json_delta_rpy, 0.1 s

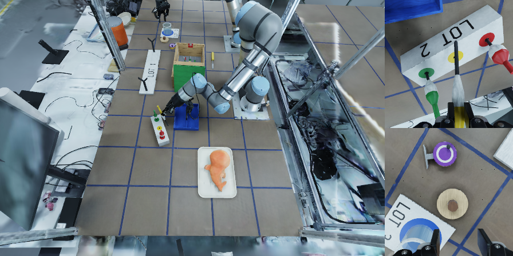R 704 -390 190, 1 0 -100, 83 56 1, 46. L 607 565 171, 67 20 -72, 3 96 29, 15. Camera 455 1131 1014, -2 -48 -87, -100 -1 3

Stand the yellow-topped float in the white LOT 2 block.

{"left": {"position": {"x": 2.0, "y": 2.9, "z": 0.4}, "rotation": {"roll": -1.0, "pitch": -1.5, "yaw": 1.5}, "grip": 0.00}}
